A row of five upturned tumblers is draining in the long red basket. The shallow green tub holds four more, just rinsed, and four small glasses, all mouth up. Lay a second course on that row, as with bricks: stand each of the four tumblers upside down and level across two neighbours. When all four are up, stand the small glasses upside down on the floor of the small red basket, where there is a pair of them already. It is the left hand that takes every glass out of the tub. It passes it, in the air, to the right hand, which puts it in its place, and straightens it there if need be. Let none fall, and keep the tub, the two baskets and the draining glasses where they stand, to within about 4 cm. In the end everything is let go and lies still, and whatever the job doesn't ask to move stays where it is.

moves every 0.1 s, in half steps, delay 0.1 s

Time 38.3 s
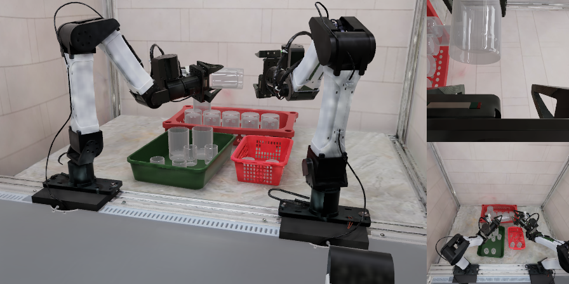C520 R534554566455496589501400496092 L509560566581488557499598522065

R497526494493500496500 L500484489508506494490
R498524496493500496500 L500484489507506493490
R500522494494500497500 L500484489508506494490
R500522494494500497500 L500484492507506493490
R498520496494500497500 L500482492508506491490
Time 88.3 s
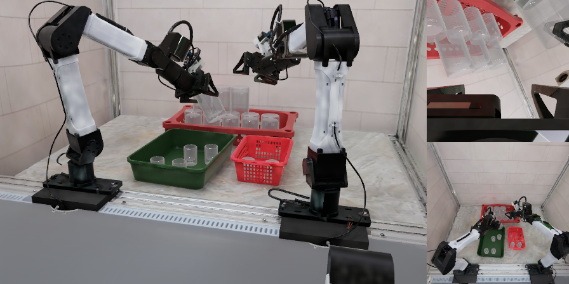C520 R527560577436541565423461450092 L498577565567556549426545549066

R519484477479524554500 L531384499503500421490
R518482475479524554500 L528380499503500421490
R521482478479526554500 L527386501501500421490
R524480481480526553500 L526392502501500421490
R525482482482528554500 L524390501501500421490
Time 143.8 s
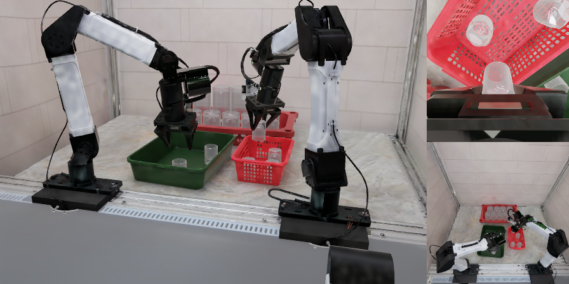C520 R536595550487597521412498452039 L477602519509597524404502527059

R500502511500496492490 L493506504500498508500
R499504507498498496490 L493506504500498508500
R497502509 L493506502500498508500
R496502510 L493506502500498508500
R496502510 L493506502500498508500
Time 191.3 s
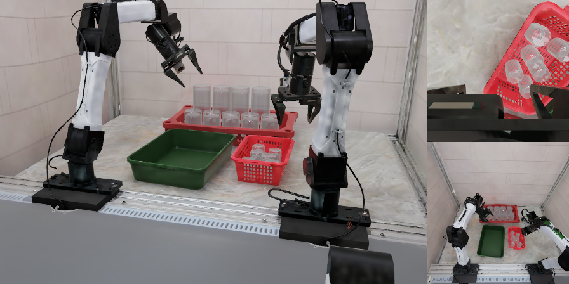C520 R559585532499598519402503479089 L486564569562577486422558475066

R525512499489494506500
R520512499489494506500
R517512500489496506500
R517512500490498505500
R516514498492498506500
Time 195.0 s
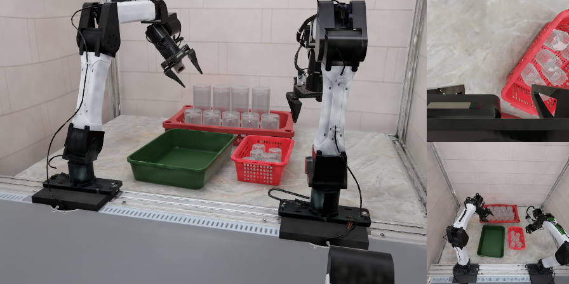C520 R570584533498599514403501476092 L486564569562577486422558475066

done
